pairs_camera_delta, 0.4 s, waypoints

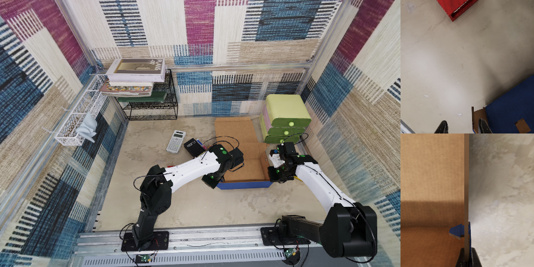R 356 216 833, -3 46 89, 100 -3 5, 5. L 48 219 792, -15 52 84, 59 -63 50, 28. Camera 883, -3 -63 -78

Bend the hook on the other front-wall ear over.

R: position x=-2 y=+5 z=+1 rotation rx=-1.5 ry=-0.6 rz=-0.1 grip=-5 | L: position x=-2 y=-10 z=+9 rotation rx=+3.5 ry=+0.3 rz=-4.0 grip=+1
